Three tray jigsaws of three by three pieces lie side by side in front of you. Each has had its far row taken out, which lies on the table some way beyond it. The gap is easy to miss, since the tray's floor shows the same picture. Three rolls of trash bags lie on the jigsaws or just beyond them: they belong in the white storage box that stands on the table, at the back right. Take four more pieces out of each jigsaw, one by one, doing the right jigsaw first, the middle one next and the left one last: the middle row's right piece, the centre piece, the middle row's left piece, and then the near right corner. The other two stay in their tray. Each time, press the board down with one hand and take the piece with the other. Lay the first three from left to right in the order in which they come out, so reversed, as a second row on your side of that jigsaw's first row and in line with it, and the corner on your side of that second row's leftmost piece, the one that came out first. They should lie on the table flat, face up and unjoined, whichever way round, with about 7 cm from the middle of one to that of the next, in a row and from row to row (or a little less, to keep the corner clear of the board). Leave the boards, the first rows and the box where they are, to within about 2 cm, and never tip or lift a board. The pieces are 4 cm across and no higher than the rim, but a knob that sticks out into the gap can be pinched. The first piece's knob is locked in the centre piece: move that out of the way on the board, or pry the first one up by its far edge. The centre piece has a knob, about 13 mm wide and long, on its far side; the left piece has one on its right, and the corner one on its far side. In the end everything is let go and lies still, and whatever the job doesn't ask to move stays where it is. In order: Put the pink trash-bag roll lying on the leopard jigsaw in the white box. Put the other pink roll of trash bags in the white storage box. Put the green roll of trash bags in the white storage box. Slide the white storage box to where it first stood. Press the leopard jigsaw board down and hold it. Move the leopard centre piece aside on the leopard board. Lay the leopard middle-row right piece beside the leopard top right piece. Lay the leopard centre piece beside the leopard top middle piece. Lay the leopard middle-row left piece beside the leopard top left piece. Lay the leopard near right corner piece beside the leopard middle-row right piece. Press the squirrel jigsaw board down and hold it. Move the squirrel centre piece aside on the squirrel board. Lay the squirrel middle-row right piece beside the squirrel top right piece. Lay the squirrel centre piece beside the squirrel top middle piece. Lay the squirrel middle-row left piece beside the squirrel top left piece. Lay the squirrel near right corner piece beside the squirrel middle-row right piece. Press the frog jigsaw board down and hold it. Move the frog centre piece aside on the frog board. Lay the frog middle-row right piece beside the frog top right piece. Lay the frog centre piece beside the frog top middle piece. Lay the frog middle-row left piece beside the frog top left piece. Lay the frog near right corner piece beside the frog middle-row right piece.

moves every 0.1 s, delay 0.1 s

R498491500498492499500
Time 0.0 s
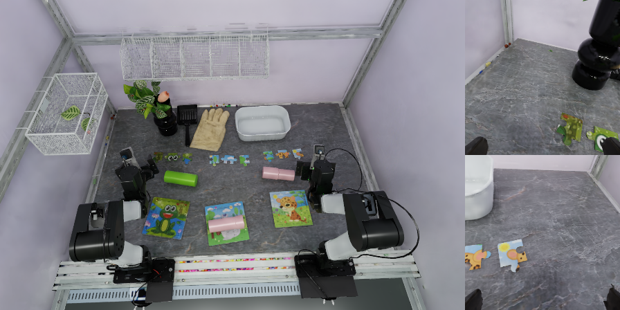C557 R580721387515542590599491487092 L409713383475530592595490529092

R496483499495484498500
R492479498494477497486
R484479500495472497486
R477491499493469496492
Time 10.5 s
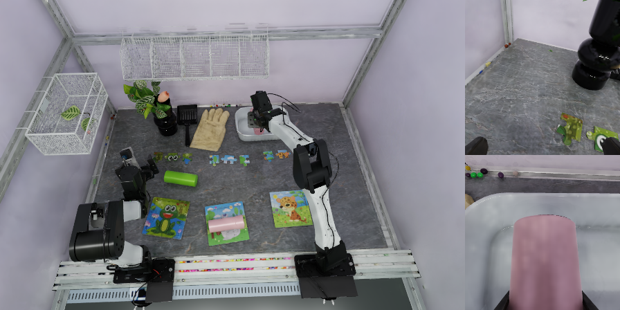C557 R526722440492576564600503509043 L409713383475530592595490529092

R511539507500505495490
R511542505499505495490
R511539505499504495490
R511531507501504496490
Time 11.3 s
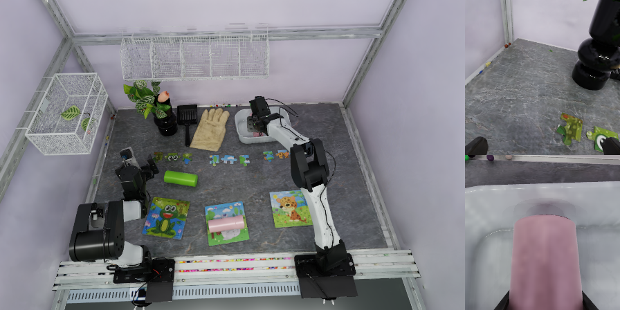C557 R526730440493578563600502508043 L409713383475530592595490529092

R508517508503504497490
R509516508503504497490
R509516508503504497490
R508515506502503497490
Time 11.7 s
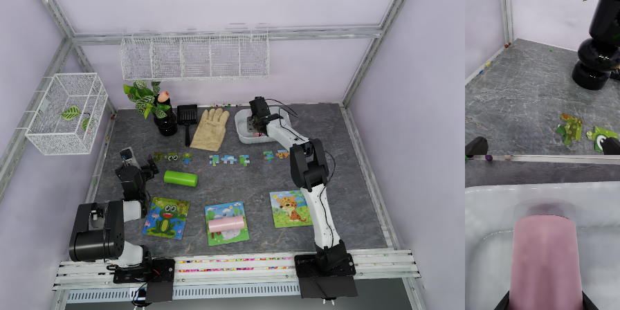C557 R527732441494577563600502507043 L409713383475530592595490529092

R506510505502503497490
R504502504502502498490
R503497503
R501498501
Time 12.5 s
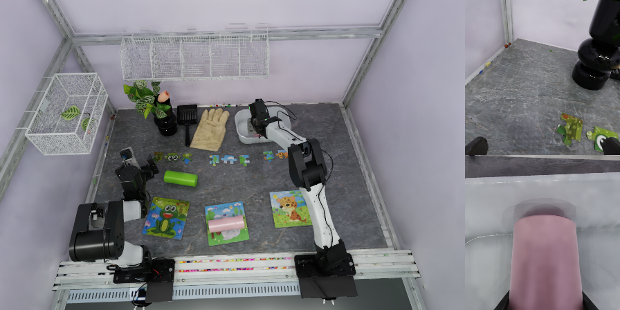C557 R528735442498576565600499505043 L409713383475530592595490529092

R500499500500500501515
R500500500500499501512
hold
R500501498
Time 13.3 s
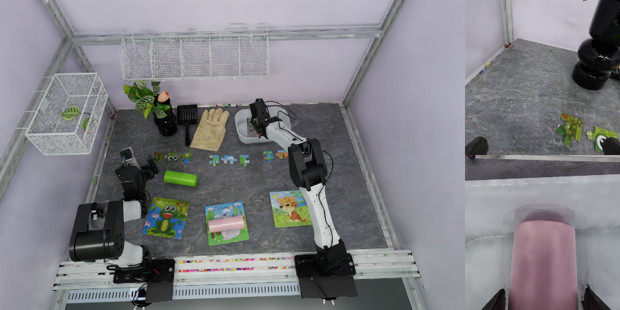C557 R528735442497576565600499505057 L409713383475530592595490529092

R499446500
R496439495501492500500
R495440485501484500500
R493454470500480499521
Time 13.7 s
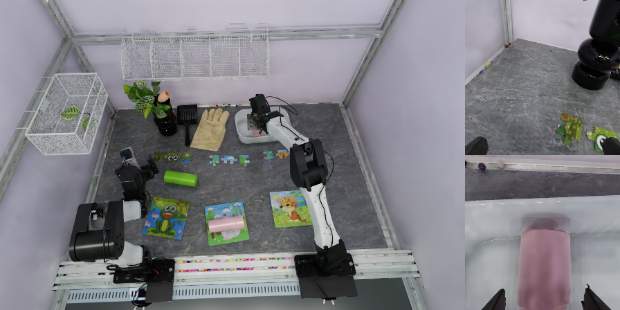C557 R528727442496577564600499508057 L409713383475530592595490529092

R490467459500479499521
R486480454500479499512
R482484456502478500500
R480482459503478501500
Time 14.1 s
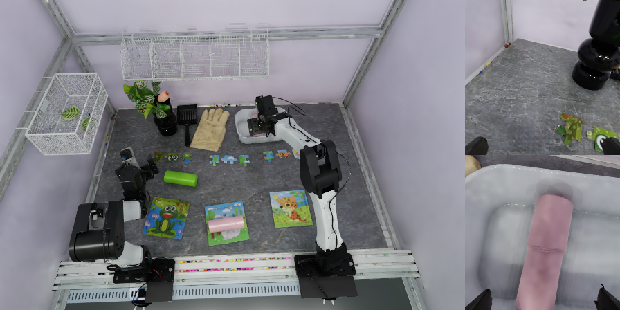C557 R529721429487580558597498524078 L409713383475530592595490529092

R476478459505478501500
R473475460506478502500
R474476459505478502500
R476478458505478502500
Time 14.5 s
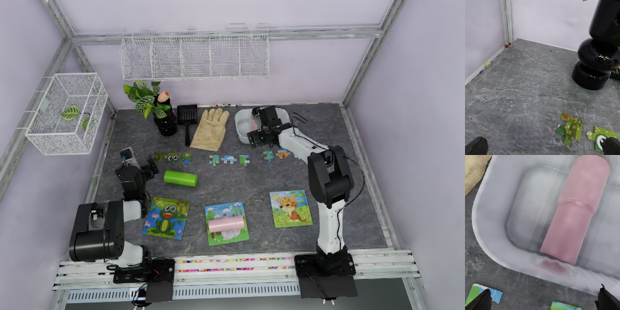C557 R526721414477581554591498542078 L409713383475530592595490529092

R477481457504478502500
R478483455503478502500
R477484455503478502500
R478485454503478502500
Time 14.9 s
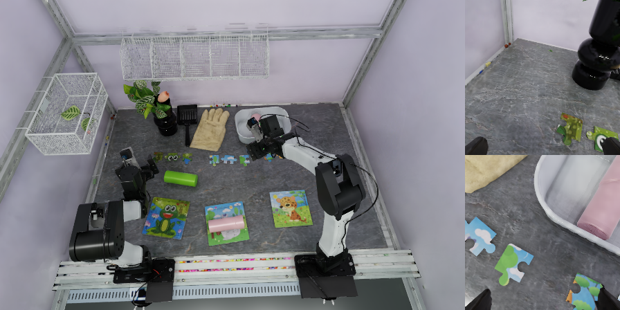C557 R522720400468581548582498558078 L409713383475530592595490529092

R479485454503478501500
R479486453502478501500
R480486453502478502500
R481489450501478501500
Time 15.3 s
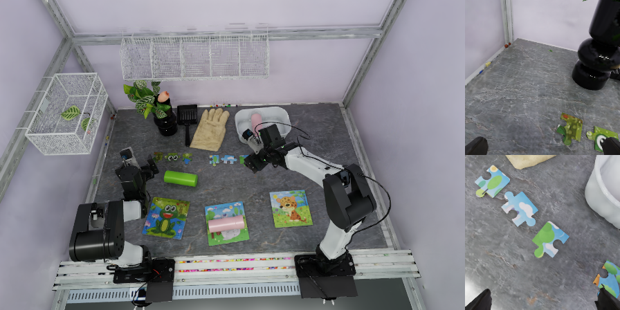C557 R518718385458581541568498574078 L409713383475530592595490529092

R482491449500478501500
R482492448499478500500
R483493447499479500500
R485494445498479500500
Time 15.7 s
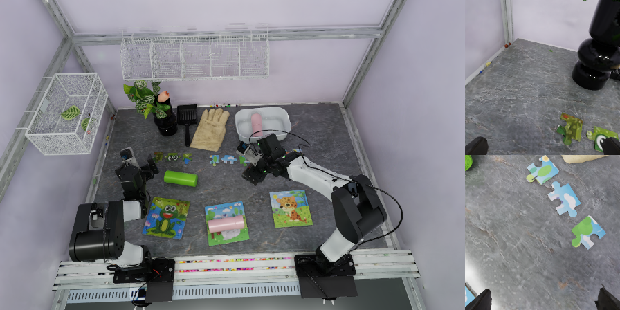C557 R514717373452581534554497584078 L409713383475530592595490529092

R486495444498479500500
R487495445498479500500
R487496445498479500500
R488497445497479500500
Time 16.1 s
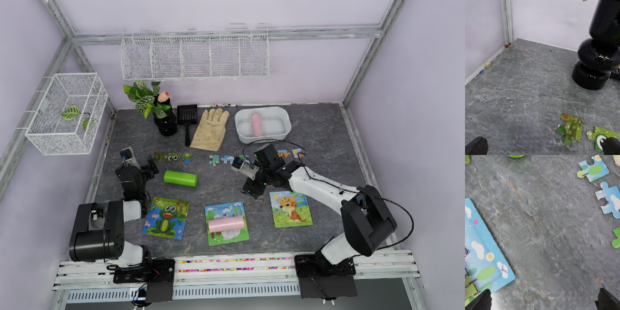C557 R511717358447581524538497592078 L409713383475530592595490529092

R488499444497479499500
R489500447497480499500
R493500458497484500500
R495500464497486500500
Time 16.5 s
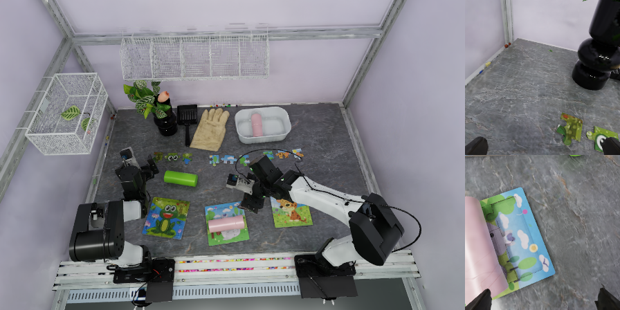C557 R507717344444582513520498598078 L409713383475530592595490529092

R496501468498487500500
R495501468498486500500
R496501470498487500500
R497499474498488500500
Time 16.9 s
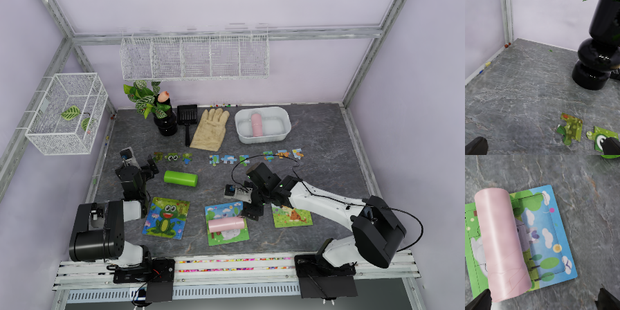C557 R506719337444583507510498600078 L409713383475530592595490529092

R498499477498490500500
R499498481497492500500
R499498481497490500500
R499499480497487500500
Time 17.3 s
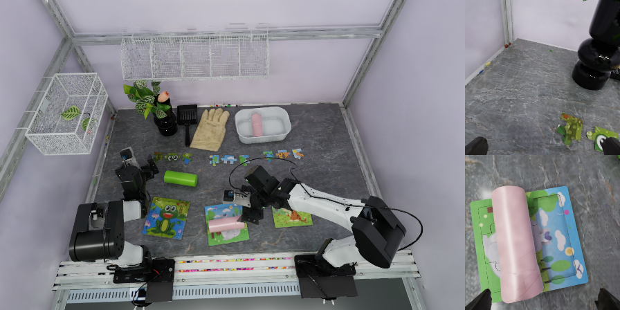C557 R505719334444583503503498600078 L409713383475530592595490529092

R498499479497484500500
R497500479497483500500
R497499482497486500500
R497498486497490500500
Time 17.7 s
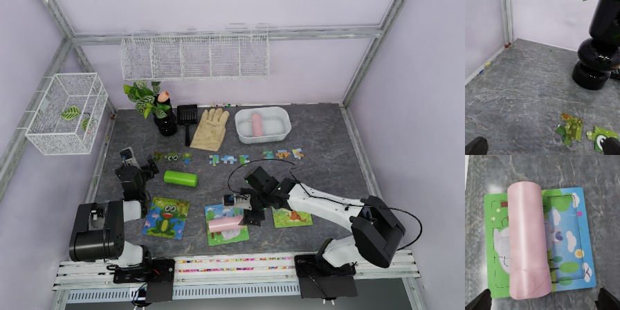C557 R505721330445583496492499600078 L409713383475530592595490529092

R496495489497493501500
R496494490497495501500
R496494491497495501500
R496494491497496501500
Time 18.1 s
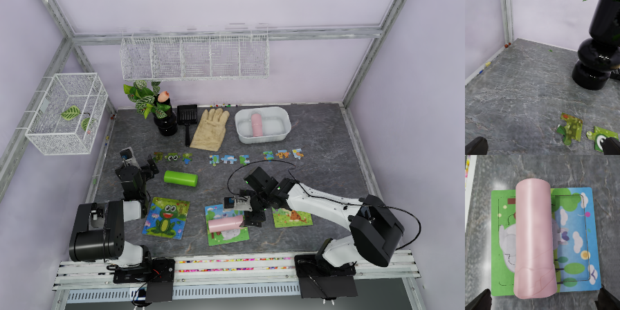C557 R505721330445583495489499599078 L409713383475530592595490529092

R496495493498496500500
R498498494498498500500
R500500497
hold
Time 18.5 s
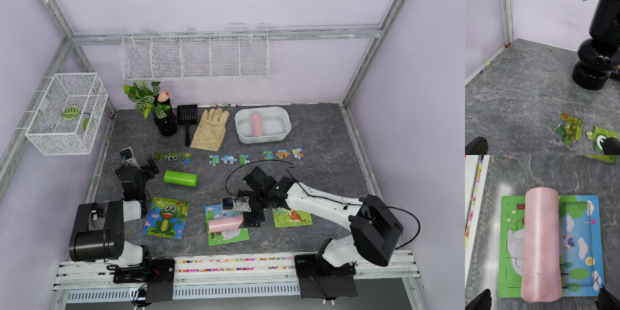C557 R504719328445583491486501599078 L409713383475530592595490529092

hold
hold
hold
R493509500
R487518499
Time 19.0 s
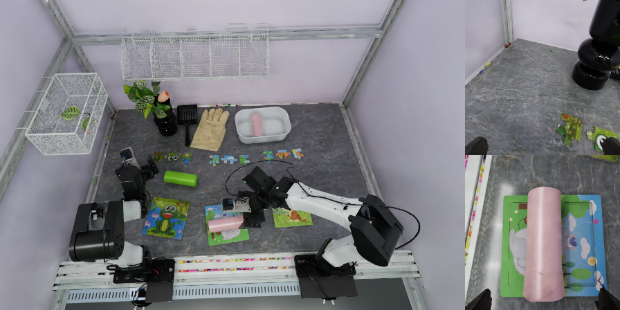C557 R504719327445583490485502599078 L409713383475530592595490529092

R479528498
R475535498
R482527501502504500500
R483525504503505501500
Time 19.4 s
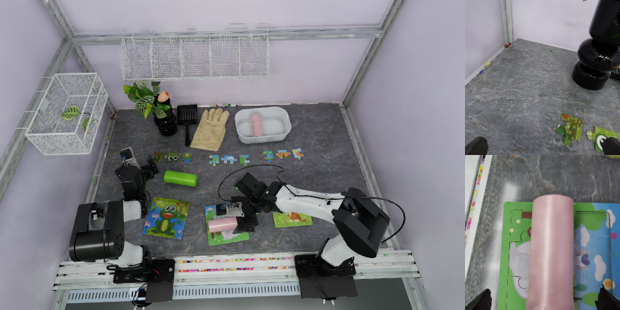C557 R498727325446583487482504598078 L409713383475530592595490529092

R482524506504505502500
R483524506503504501500
R488523504502504500500
R493513506503504500500
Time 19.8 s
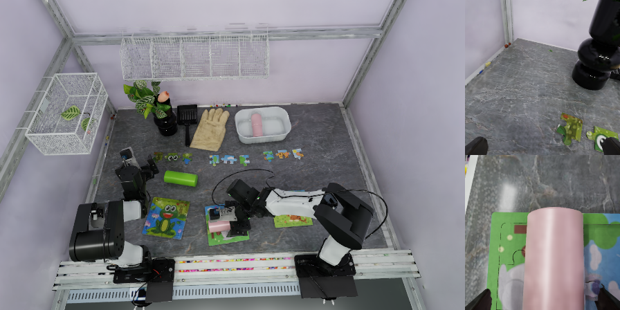C557 R493735324446583487483504598078 L409713383475530592595490529092

R496506506503504501500
R499504505503503500500
R501504504502503499500
R502505503502503499460
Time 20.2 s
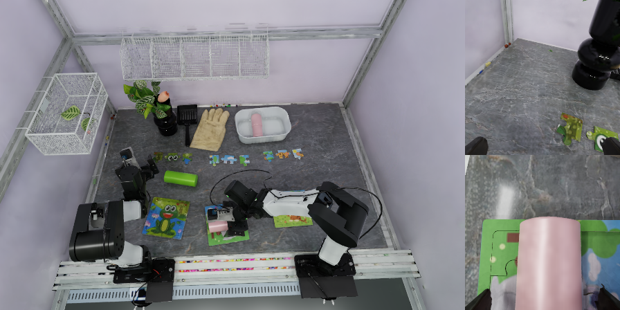C557 R491736325444582489484503599078 L409713383475530592595490529092

R503505503502503499460
R503505502501502499468
R503505501501502499486
R504505501501501498489
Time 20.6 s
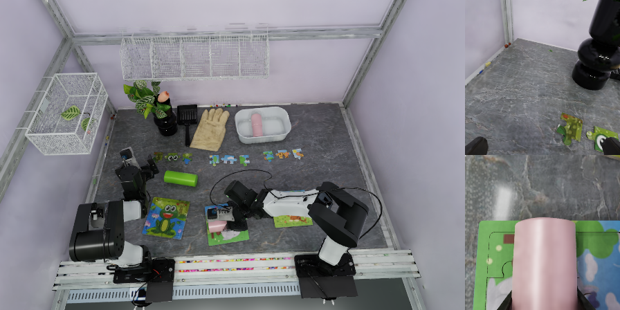C557 R491736325444582490485502599039 L409713383475530592595490529092

R504504501501501498490
R504504500501501498490
R504505500500501498490
R504498500
R505492500
R505476500
R505460500
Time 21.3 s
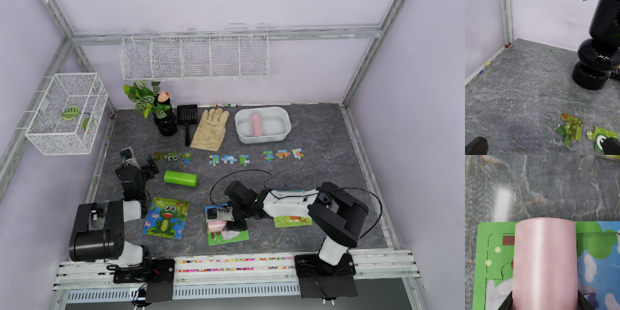C557 R491736325444582491486502599039 L409713383475530592595490529092

R503444501
R497432502
R497446501
R501467498
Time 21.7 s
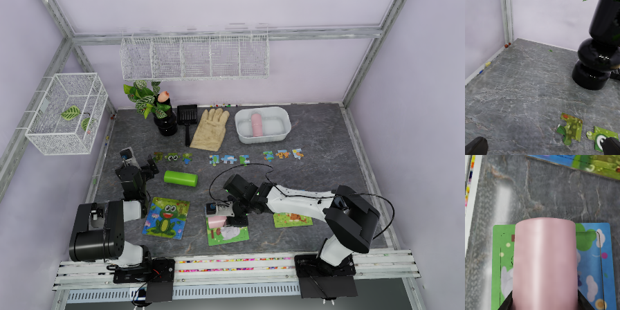C557 R491723326445583492487501599039 L409713383475530592595490529092

R504486496
R503490497
R499487499
R497486500501499503490
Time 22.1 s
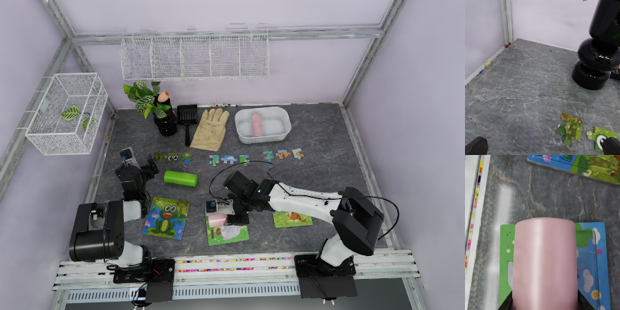C557 R492721326447585491487503599039 L409713383475530592595490529092

R496486501501499503490
R495486502502499504490
R495489501502499504490
R497494500
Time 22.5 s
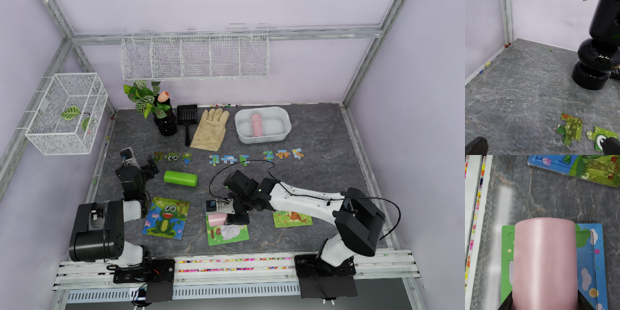C557 R492718326446584492487501599039 L409713383475530592595490529092

R498498500
hold
hold
hold
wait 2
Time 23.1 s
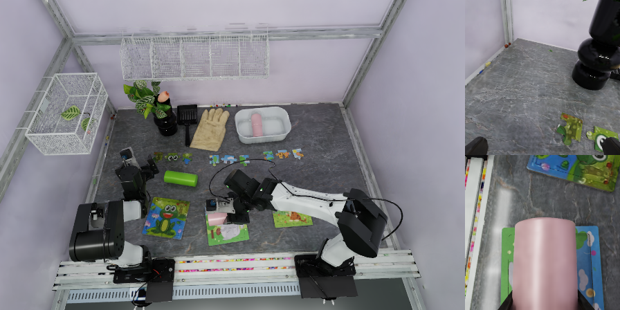C557 R492717326445583492487501599039 L409713383475530592595490529092

hold
hold
hold
hold
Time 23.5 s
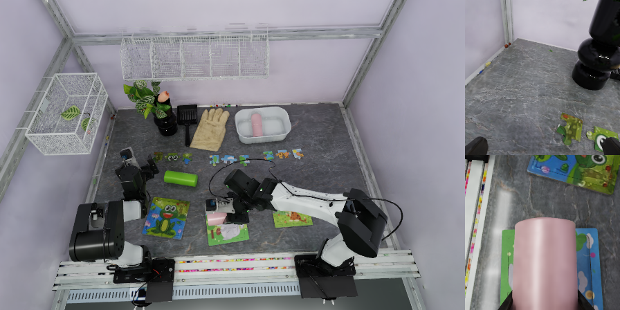C557 R491717326445583492487501599039 L409713383475530592595490529092

hold
R504494507499508499490
R508487515499516499490
R514486528500520499490
R519486539501522499490
R523489548501522499490
R519494538501517498490
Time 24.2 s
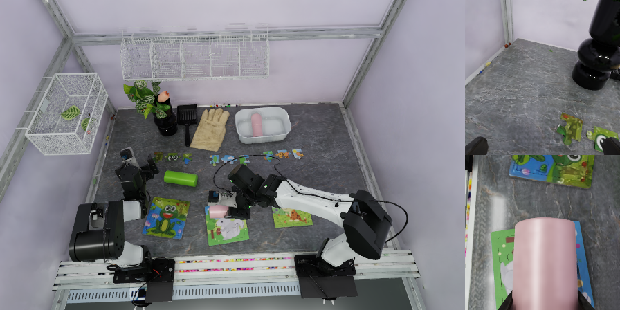C557 R494714332443582499501502600039 L409713383475530592595490529092

R519497535500516498490
R520498537500516497490
R523499543500518497490
R519501536500515497490
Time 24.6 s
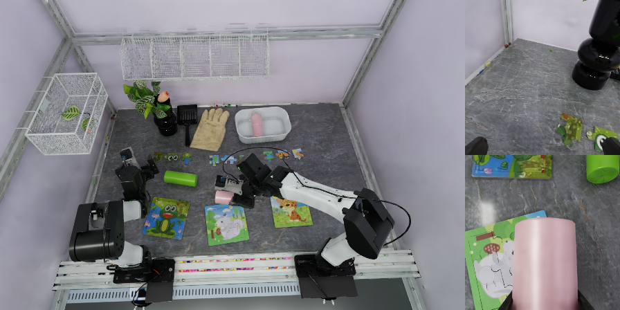C557 R499712343443582508515501599039 L409713383475530592595490529092

R519505535499515497490
R520507536498516496490
R523506544499518497490
R519504537500516497490
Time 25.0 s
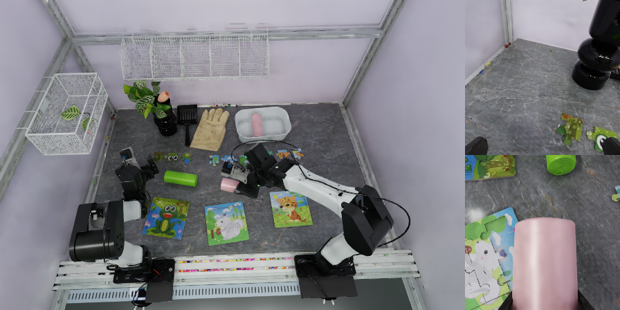C557 R504711354444582515528502596039 L409713383475530592595490529092

R519504536500516497490
R519504539500516497490
R522504546500518498490
R520504540500516498490
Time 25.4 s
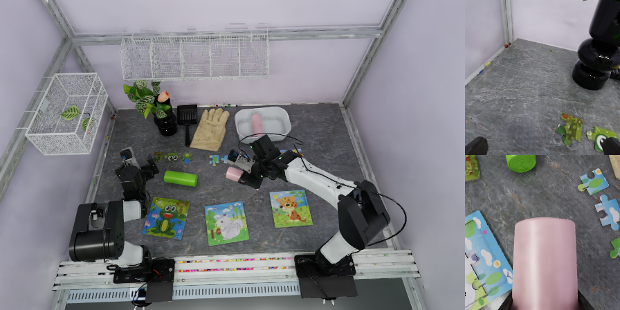C557 R508711364447582522540502592039 L409713383475530592595490529092

R520504538500516498490
R519504540500517498490
R522503546500519498490
R521504539500516497490
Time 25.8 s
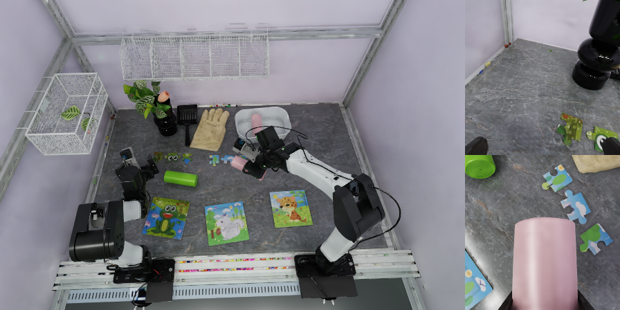C557 R513712375451582528552502585039 L409713383475530592595490529092

R521504539500517497490
R521504540500517498490
R525505546499519498490
R523506537499517498490
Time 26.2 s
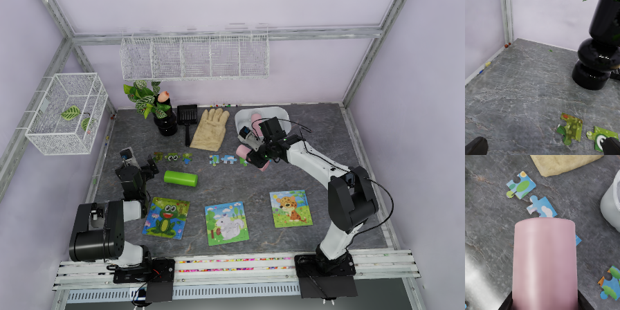C557 R517711386455582535563502578039 L409713383475530592595490529092

R524506536499517497490
R523505537499517497490
R526505544499519497490
R525507535499517497490
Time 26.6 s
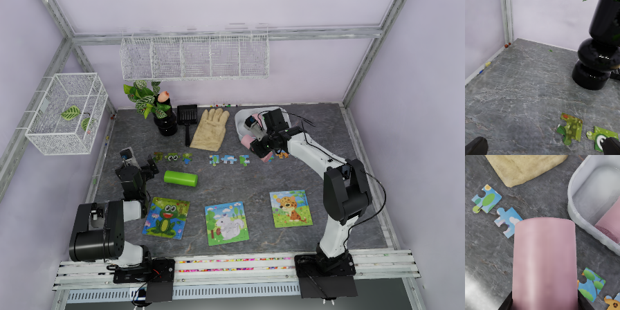C557 R521711398459582541572502569039 L409713383475530592595490529092

R527509533498518497490
R526509534497518497490
R528508543498520497490
R527508534498517497490
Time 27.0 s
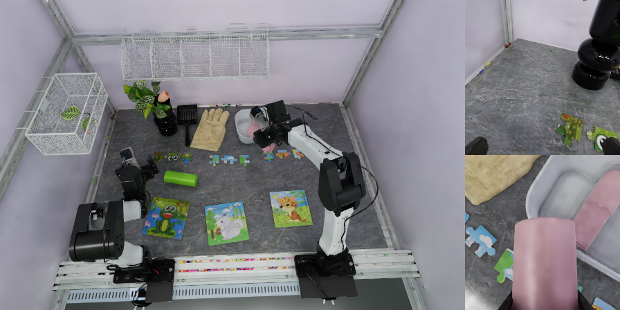C557 R526711409465581546581501559039 L409713383475530592595490529092

R529510532497518497490
R528510533496519497490
R529509541497520497490
R527511531497517497490
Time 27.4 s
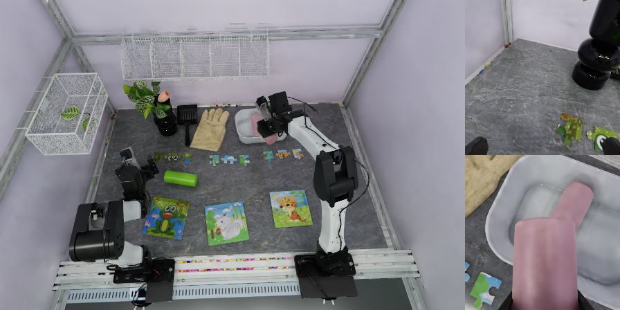C557 R531710421471581551588502547039 L409713383475530592595490529092

R530513529496520497490
R530513530495522497490
R527512530497521497490
R527525525497524497490
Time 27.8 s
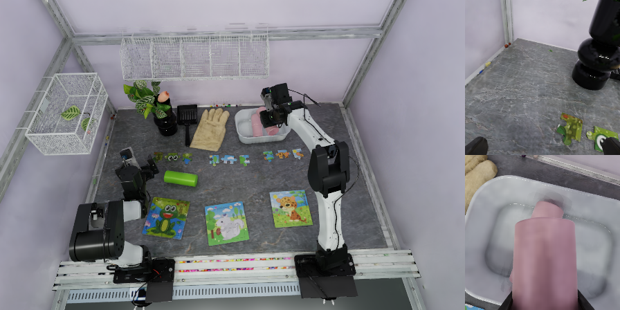C557 R535710432478581554594503534039 L409713383475530592595490529092

R526540518495527496490
R522548515496523496490
R518548511497517496490
R515540508498511497490
